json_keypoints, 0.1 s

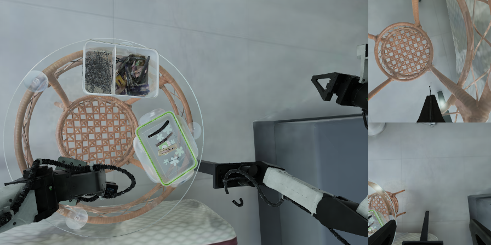R 274 -445 413, 47 0 -88, 0 -100 0, 94. L 21 121 114, -8 -37 -92, -97 23 -1, 1. Camera 142 202 898, 3 -44 -90, 1 -90 44
{"right": {"points": [218.5, -444.9, 519.2, 274.6, -388.1, 413.2, 274.1, -501.8, 412.9]}, "left": {"points": [30.7, 165.9, 225.2, 10.8, 123.3, 114.3, 31.0, 118.6, 114.4]}}

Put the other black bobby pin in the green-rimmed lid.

{"right": {"points": [218.3, -444.8, 519.4, 274.5, -387.7, 413.4, 274.1, -501.7, 413.0]}, "left": {"points": [30.3, 165.7, 235.5, 11.2, 123.5, 124.3, 30.7, 119.1, 124.4]}}
